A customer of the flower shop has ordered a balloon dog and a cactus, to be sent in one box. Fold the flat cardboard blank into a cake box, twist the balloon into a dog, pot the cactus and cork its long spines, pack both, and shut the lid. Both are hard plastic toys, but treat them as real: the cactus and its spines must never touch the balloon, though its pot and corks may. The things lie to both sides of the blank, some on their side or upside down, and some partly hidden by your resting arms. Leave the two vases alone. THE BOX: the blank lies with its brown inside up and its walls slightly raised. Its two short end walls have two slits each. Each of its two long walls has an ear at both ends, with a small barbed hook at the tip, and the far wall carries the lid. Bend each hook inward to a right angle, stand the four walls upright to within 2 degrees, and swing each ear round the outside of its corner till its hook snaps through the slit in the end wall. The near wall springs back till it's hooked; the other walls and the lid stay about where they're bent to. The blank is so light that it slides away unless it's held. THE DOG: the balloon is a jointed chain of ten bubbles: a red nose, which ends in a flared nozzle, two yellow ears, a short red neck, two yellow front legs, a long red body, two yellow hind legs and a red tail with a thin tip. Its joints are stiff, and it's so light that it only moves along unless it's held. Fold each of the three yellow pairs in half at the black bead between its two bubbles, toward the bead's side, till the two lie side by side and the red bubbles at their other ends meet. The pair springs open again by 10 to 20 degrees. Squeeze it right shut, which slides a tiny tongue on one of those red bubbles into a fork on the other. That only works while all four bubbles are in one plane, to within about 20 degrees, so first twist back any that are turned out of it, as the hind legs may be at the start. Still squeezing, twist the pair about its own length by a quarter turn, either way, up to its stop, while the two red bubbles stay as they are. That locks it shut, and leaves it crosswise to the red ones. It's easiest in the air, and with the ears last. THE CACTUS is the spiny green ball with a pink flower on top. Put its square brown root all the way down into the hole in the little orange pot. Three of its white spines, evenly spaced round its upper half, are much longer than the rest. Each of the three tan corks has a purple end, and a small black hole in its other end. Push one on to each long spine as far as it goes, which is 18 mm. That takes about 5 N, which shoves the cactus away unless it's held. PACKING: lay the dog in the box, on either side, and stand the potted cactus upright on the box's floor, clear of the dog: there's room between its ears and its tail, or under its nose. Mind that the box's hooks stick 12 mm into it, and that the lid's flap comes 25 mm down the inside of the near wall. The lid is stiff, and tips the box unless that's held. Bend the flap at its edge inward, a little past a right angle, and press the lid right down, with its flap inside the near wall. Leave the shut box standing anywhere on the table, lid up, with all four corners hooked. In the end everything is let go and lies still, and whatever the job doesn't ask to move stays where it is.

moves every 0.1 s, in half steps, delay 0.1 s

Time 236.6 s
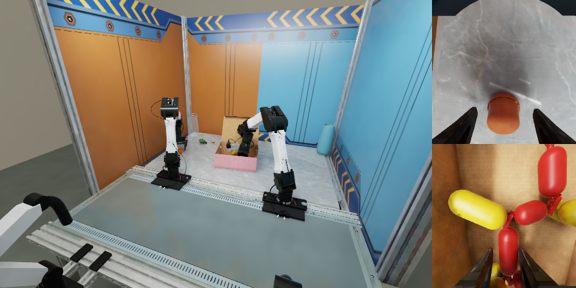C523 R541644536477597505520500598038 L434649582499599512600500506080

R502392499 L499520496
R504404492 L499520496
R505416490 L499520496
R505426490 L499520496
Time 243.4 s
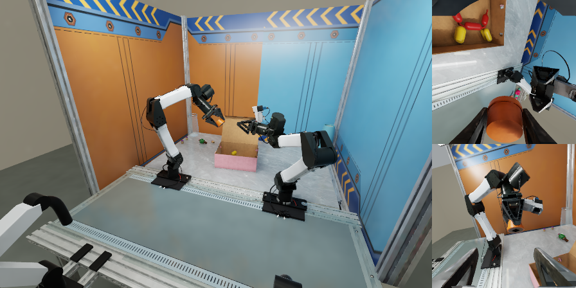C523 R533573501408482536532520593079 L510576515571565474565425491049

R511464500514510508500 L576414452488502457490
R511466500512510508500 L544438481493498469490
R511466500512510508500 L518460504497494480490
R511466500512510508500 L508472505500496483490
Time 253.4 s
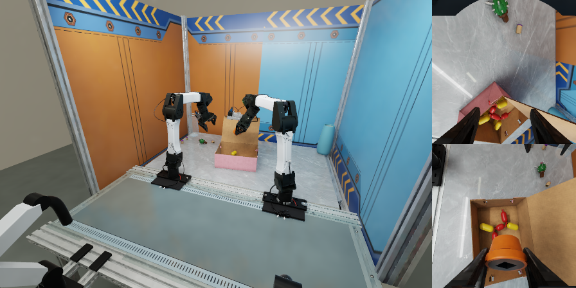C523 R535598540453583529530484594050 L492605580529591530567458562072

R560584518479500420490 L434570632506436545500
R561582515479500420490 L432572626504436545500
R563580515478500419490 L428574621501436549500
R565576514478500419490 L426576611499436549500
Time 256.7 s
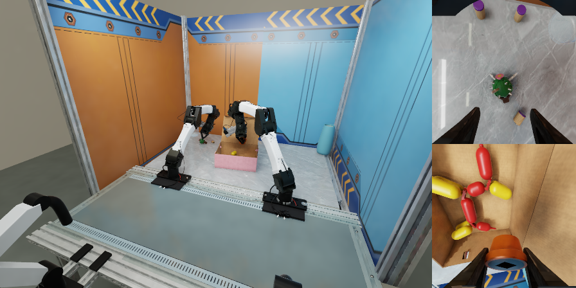C523 R545618552518597518515479597050 L479636621467590528532483593072

R504502492 L493504498
R504502492 L496504500
R504502492 L499504498
R504502492
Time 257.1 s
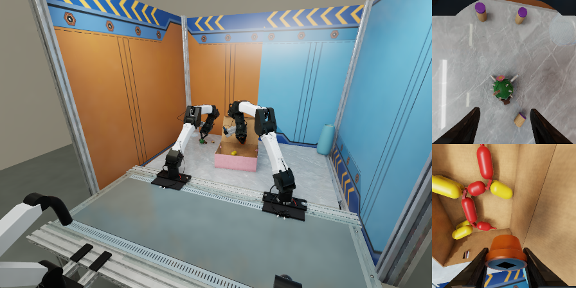C523 R545618552518597518515480597050 L478636621466590527531484594072

R502502493
R502500493
R502500493
R505526492494506502490 L493524505500504506500
R507552489491512505490 L486544507500506513500
R505572490492514507490 L481560511499506515500
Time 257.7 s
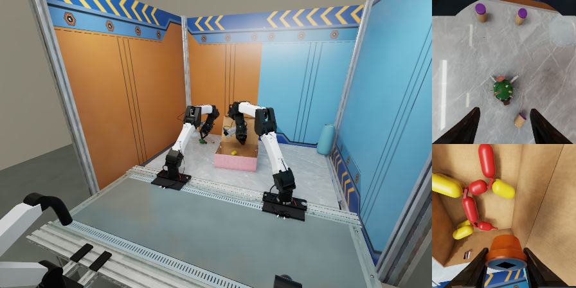C523 R546620550520597515515482597050 L478637621465590527532484594072

R499570498498514511490 L480560516501506515500
R496564508504512511490 L481556522504506509500
R495554515509510512490 L477556519500504506500
R492530518511506511490 L482546515
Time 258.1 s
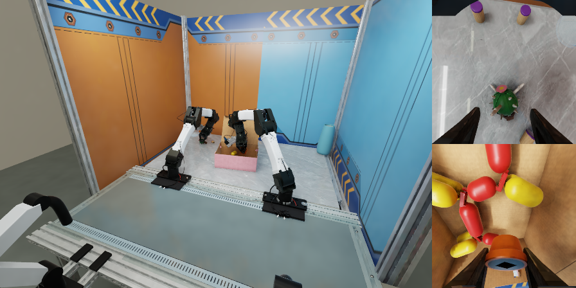C523 R547635548521598507520489597050 L475644622461588528534486593072

R492524518511506511490 L492532512
R493522515510504509490 L497522503
R495526510507504508490 L500518500
R496516508505504507490 L499518498
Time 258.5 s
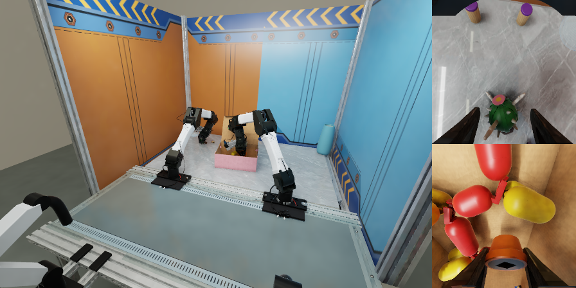C523 R547641549519598509520487597050 L473647624460587529534485593072

R495510510507504506490 L499520498
R496512508505504507490 L499520496
R499516503502504506490 L499520496
R499514503502504506490 L499520496
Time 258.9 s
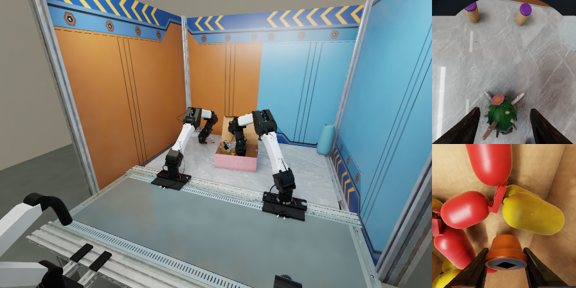C523 R546644549518598511520485597050 L473647624460587529534485593072

R499512503502504506490 L499518496
R499516503501504504490 L499518496497504503500
R499516503500504504490 L499518496
R499514503500504504490 L499518496
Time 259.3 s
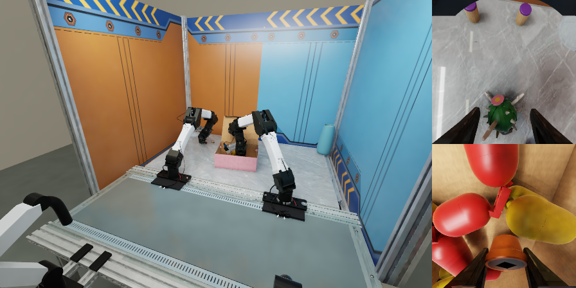C523 R546646549518598512520485597050 L473647624460587529534485593072

R500512500 L500516496
R501512497 L500514496
R501512497 L500516496
R501512497 L500514496
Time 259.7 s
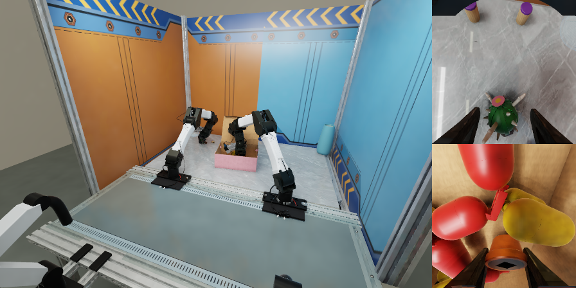C523 R546646550518598512521484597050 L473648624460587529534485593072

R501510497 L501514497
R501510497 L500514496
R501510497 L500514496
R501510497 L500514496
R501510497 L500514496
R501510497 L501512497
R501510497 L501512497
R503510497 L500512496
R501510497 L500512496
R501508497 L501512497
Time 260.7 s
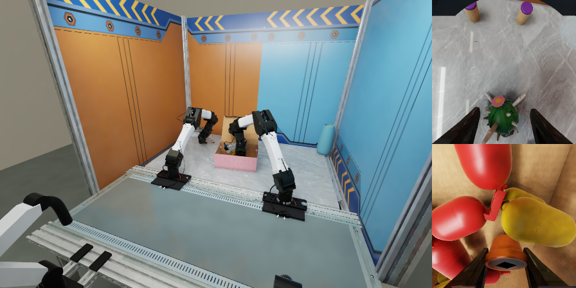C523 R546647550516598512522485596050 L473648624460587529534485593072

R499506498 L501512497
R499504498 L501512497
R499504498 L501512497
R499504498 L501512497
R499504498 L501512497
R499504498 L500512496
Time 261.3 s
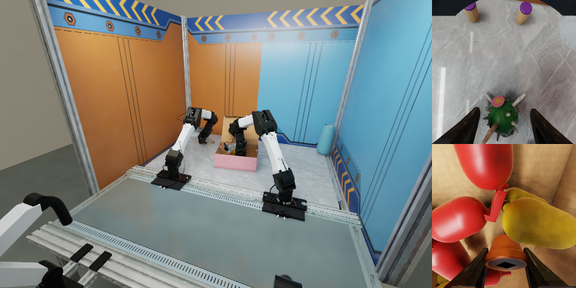C523 R546647549516598511523485596050 L473648624460587529535485593072

R499504498 L499510496
L499508498
hold
hold
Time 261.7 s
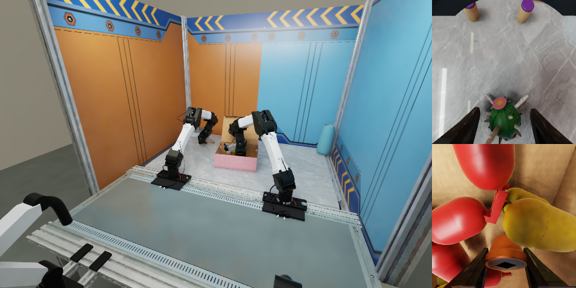C523 R546648549516598511523485596050 L473649624460587529535486592072

hold
hold
R500500500500500500514 L499504498500500500460
R500500500500500500514 L499502498500500500460
R500500500500500500513 L500500500500500500460
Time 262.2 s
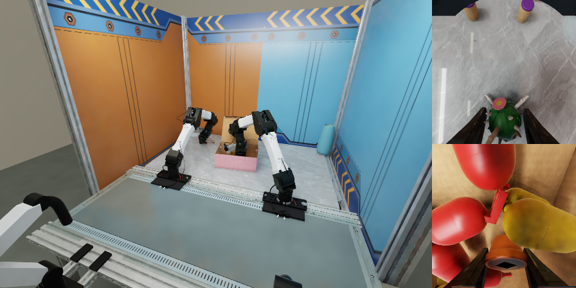C523 R546648549516598511523485596056 L473649624460587529535486592051

L502500499500500500460
L502500499500500500460
L500500500500500500460
R500478500 L499474498
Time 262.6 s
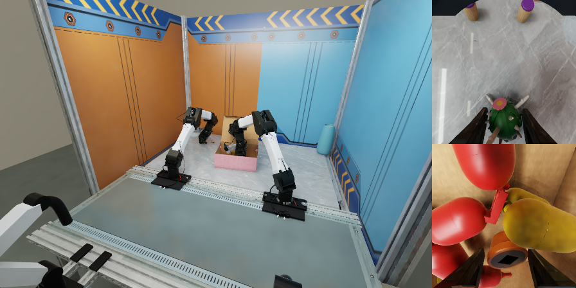C523 R546648549516598511523485596062 L473649624459587529535486592050

R500456500 L499450498
R498434501 L499418485
R499418503 L500390477
R501400497 L497372463
R504384492 L496346455
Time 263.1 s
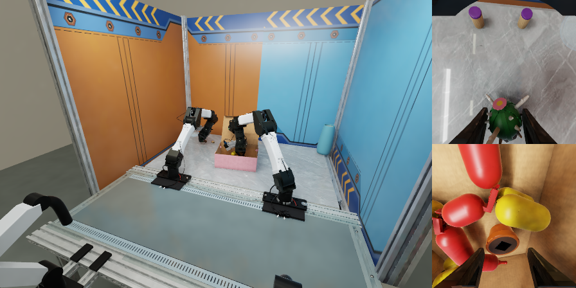C523 R546641551516598511523485596062 L472645622458587525536490593050

R505406490 L501356468509498495490
R507422485 L503382480512498493490
R509444479 L501422487509498495490
R507442485 L500448487507498495490
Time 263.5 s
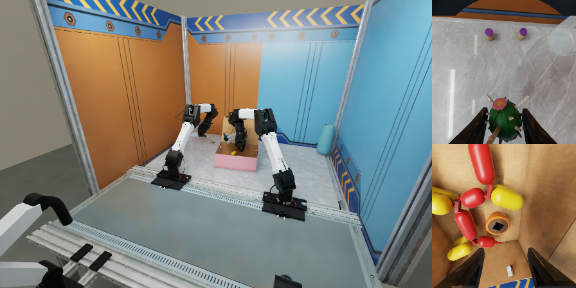C523 R545630551516598512523485596062 L472632619458587526536490593050

R505446492 L501452491507498495490
R505456492 L502452495509498495490
R505464492 L502452495509498495490
R504466492 L502452495509498495490
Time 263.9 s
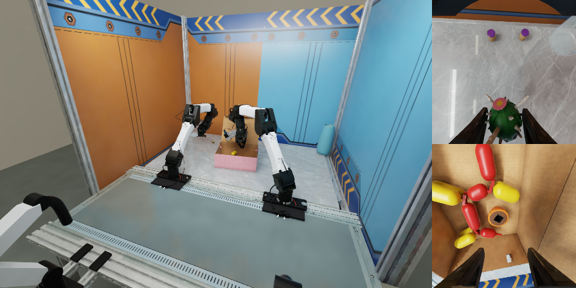C523 R546624550516598512523485596062 L472632618458587525536491593050

R502468495 L502452495509498495490
R504472494 L502452495509498495490
R504482494 L502452495509498495490
R504488494 L502452495509498495490
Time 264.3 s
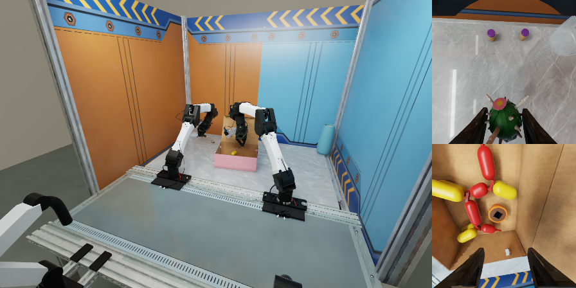C523 R546620550516598512523484596062 L472632618458587525536491593050

R502490495 L503454497509498495490
R501490497 L504462499509498495490
R502490499 L504476500506500498490
R502490499 L505490502
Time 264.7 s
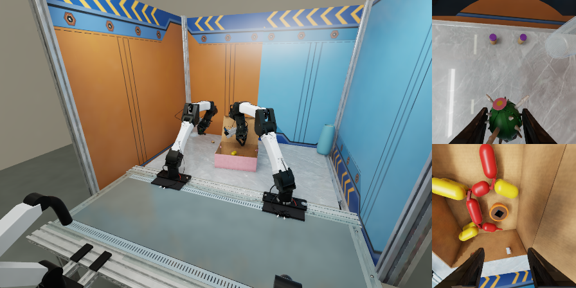C523 R546620550516598511523485596062 L471627617459587527535488593050

R502490499 L505494502
R502490499 L506494504
R502490499 L504494505
R500490500 L504496505
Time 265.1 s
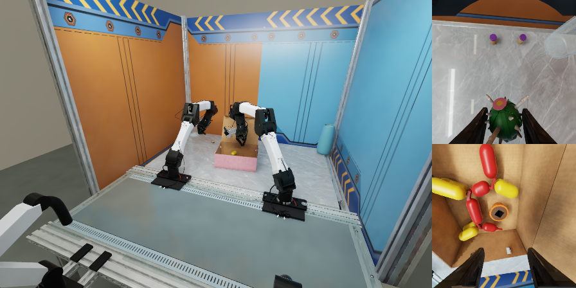C523 R546620550516598511523485596062 L472626617459587527536488593050

R500492500 L504498505
R500494500 L503498503
L504498505
L504498505
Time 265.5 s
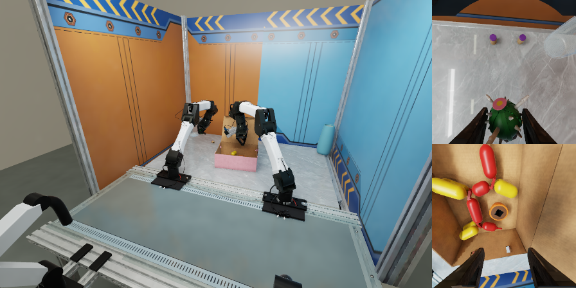C523 R546619550516598511523485596062 L472626617459587527536488593050

L504498505
L504498505
L502498506
L501500504
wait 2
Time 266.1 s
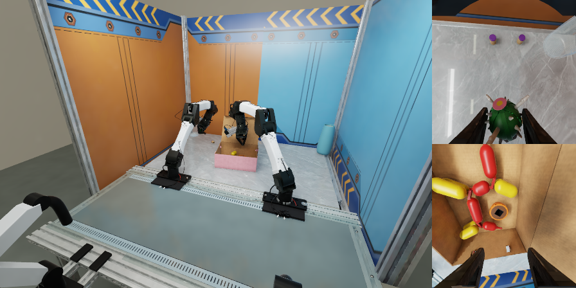C523 R546619550516598511523485596062 L472626617459587527536487593050

hold
hold
L501502504
L501500504
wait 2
R477488513511514517474 L517482477507506480490
R453476524522528537474 L533462447513514461490
R434460533529538553486 L548440424518522444490
R422442538535542564500 L569418434526526433490
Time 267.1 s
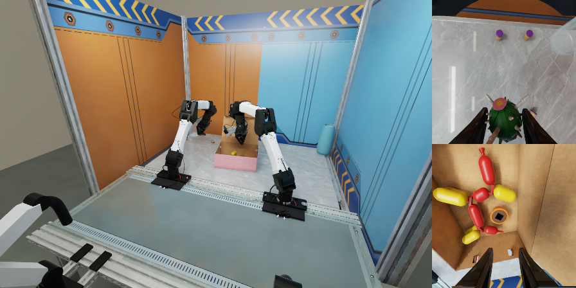C523 R543620551510599512530485594037 L471625609465590528536486592050

R417414540537542571500 L579420443528528427490
R413398541537542576500 L583440441523530430490
R412386539534540579500 L585454436519534431490
R413384535530538581500 L587448435518534429490
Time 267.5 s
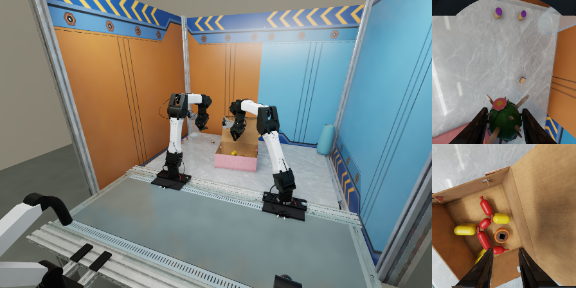C523 R533613555486596525554486583037 L477610595497591542537462585050

R414378528525532583500 L586438434522536428490
R415366523523528585500 L586428434524536427490
R416352516522524588500 L587426431524536427490
R421340511522520588500 L587422431524534427490
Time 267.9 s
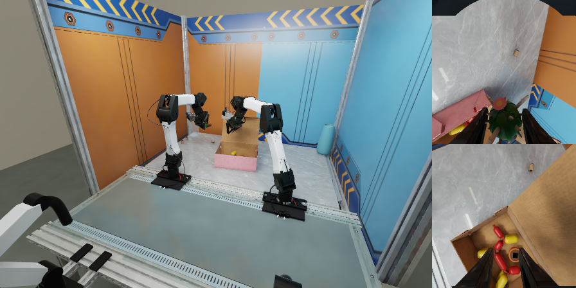C523 R524604557464587535569499573037 L483603583525584548534446577050

R423328501520514588500 L587420429521534426490
R427320493518508589500 L586416427523536425490
R444354493517504568500 L569432455517528442490
R462390495516500548500 L553450482513522461490
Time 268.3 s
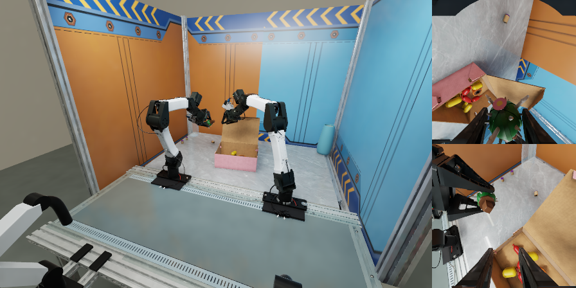C523 R515589557441568543573523564037 L491594570555567550523430568050

R478422498516498530500 L540466504508514476490
R484442497516496520500 L533482507506512483490
R490444495516496515500 L528486507506510487490
R490440497518496515500 L526488507506510487490
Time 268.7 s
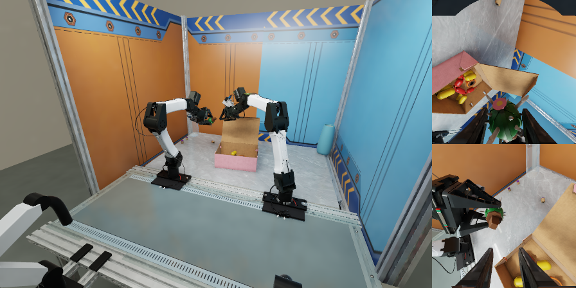C523 R512583557432559544570534562037 L494589567564558550517425564049

R492440496519498512500 L524490508505510490490
R492442496519498512500 L524490508505510490490
R492442496519498512500 L524490506505510490490
R493442498519498512500 L524490506505510490490
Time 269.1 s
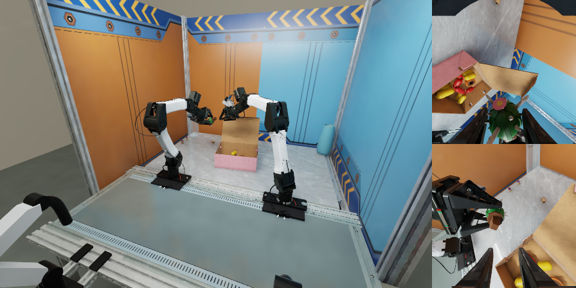C523 R511583557432559544570535562037 L495589567565558550517425564049

R495442498519498512500 L524492506505510490490
R495440498519496512500 L524490506505510490490
R494442496519496512500 L524492506505510490490
R494442496519496512500 L524492506505510490490
R494442496519496512500 L524490506505510490490
R494442496519498512500 L524490506505510490490
R494440496519498512500 L524492506505512490490
R494440496519498512500 L524492506505512490490
R494438496521496511500 L524492506505510490490
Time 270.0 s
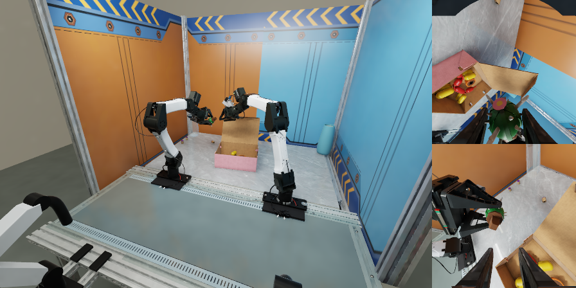C523 R511584557432559543570536562037 L495589567565558550517425565049

R494438496521496511500 L522492509505510490490
R494438496521496511500 L522492509507510491490
R495438498521496511500 L522492509505510492490
R494438496521496511500 L522492509505510492490
R495442498519498510500 L522492509505510492490
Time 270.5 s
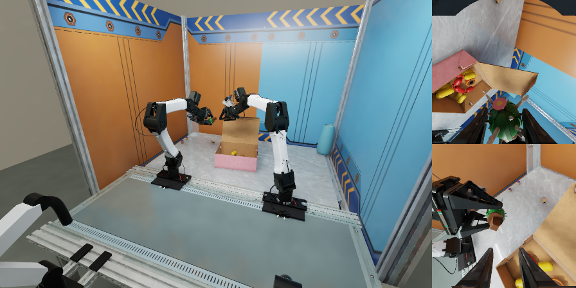C523 R511583557431558544570535562037 L495589567565557550517425565049

R495452498516498509500 L522492509505510492490
R494458500514498508500 L522492509505510492490
R494460500515498507500 L520492507505510492490
R494460500515498507500 L515494505506508493490
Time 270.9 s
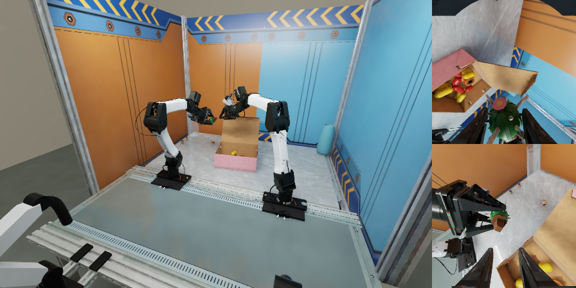C523 R511581557431556545569535563037 L496589567566557549516425564049

R494460500515498507500 L508496504505504496490
R496460500514498508500 L505498502
R496460500514498508500 L503498503
R496464500513498506500 L503498503
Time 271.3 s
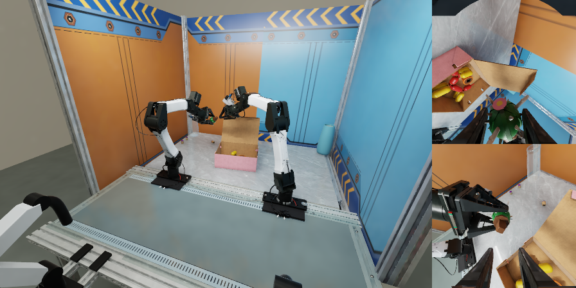C523 R511580557430556545569535563037 L497588567569554548516424563049

R496468500511498507500
R496470500511498507500
R496470501511498507500
R496472500510498505500
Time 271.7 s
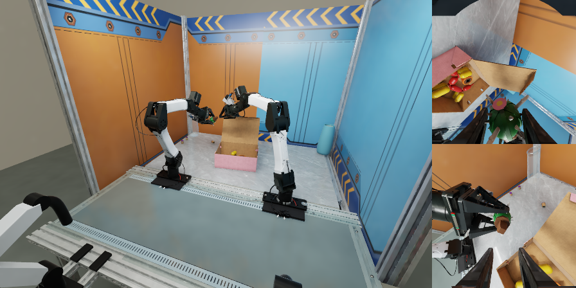C523 R511580557430555546569534564037 L497588567569554548516423562049

R495472498510498505500
R495472498510498505500
R497472499508498505500
R497472499508498505500
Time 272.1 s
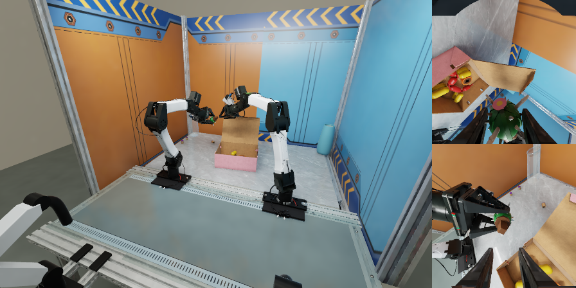C523 R511580557430555546569534564037 L497588568569553549516423562049

R497472499510498505500
R495472498510498505500
R497472499508498505500
R497472499510498505500
R497472499510498505500
R495472498508498505500
R497472499508498505500
R495472498510498505500
R497472497510498505500
R495472498510498505500
R497472499508498505500
R497472499508498505500
R497472499510498505500
R496472500510498505500
R491474504498506511492
R488478507487514518492
R483482513477520524495
R481484518471524526500
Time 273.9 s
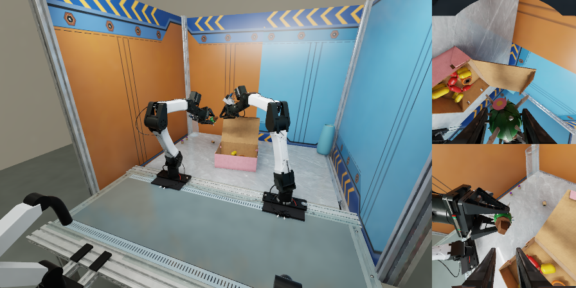C523 R511579557430554546570540560029 L497588568569553548516423562049

R476494522467526525500
R474512521462526523500
R474526521457526522500
R474528522458526520500
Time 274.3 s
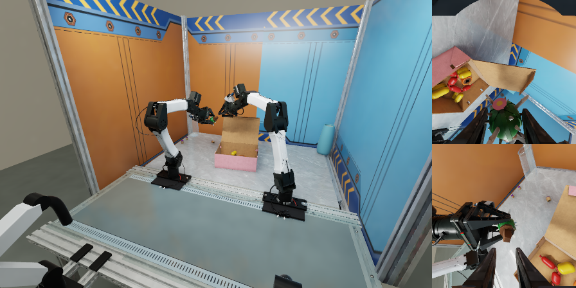C523 R509576559429553547570556544029 L497588568569553548516423562049

R482520520470520516500
R481516518482514509500
R482516515489508506500
R479514518495506504500
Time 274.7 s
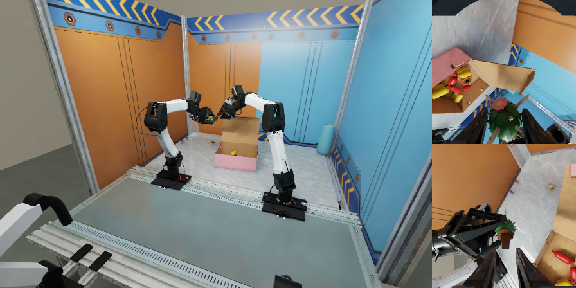C523 R506579561429555545569566528029 L497588568569553548516423562049

R480516520
R479514523
R479512525
R483506523
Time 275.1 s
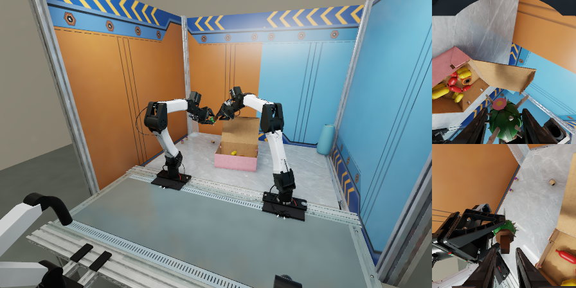C523 R504581561430556544569568525029 L497588568569553548516423562049

R486502520
R490498519504502500500
R490498519507502502500
R490500519504502500500
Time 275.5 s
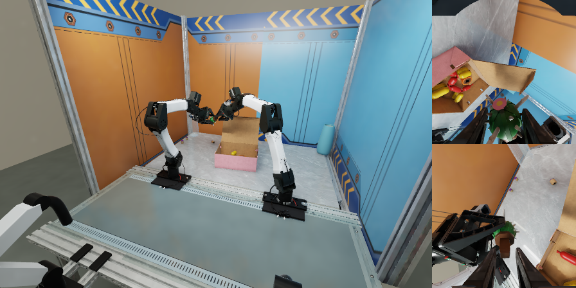C523 R503582562430556544569568525029 L497588568569553548516423562049

R491504516
R491504516
R492506514
R492508514
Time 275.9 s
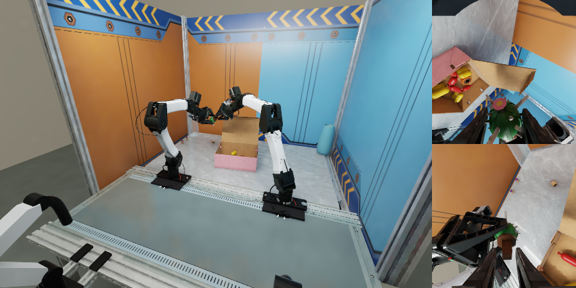C523 R503581562429555544569568525029 L497588568569553548516423562049

R492508514
R492508514
R492508514
R492508514
R492508514
R492508514
R492508514
R492508514
R493506511
R497500510
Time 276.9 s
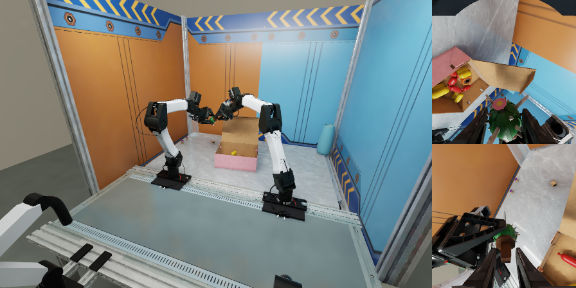C523 R503582563430556544569568524029 L497588568569553548516423562049

R498494507
R500490504
R500492504
R500494504
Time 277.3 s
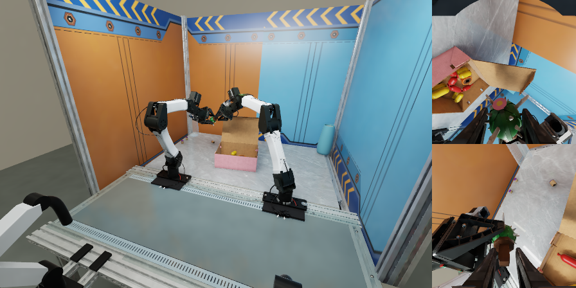C523 R502583563430556545570568524029 L497588568569553548516423562049

R500494504
R500494504
R500494504
R500494504
R500492504
R499494503
R499494503
R499496503
R499496503
R499496503
R499496503
R499496503
R499496503
R499496503
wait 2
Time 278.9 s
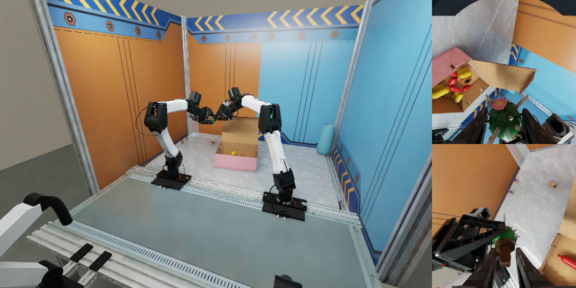C523 R502582564430555545569568525029 L497588568569553548516423562049

R500500500503500501472
R500500500500500500472
R500502500500500500488
R500502500500500500488
